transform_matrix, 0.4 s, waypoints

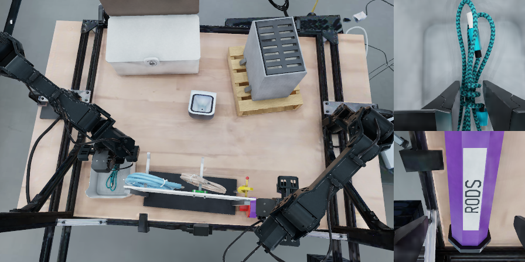R -302 -250 98, -2 -22 -97, 100 -3 -1, 77. L -193 288 45, -50 -3 -87, -2 100 -3, 21. Camera -307 12 942, 27 2 -96, 5 -100 0
right matrix: 0.026 1.000 -0.017 -0.302 0.974 -0.029 -0.224 -0.250 -0.225 -0.011 -0.974 0.098; gripper: 0.077
left matrix: -0.866 -0.022 -0.499 -0.193 -0.006 0.999 -0.033 0.288 0.499 -0.026 -0.866 0.045; gripper: 0.021

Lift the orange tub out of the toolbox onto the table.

right matrix: 0.026 1.000 -0.018 -0.302 0.974 -0.029 -0.224 -0.250 -0.225 -0.011 -0.974 0.098; gripper: 0.078
left matrix: -0.866 -0.022 -0.499 -0.193 -0.011 1.000 -0.026 0.288 0.499 -0.017 -0.866 0.045; gripper: 0.042
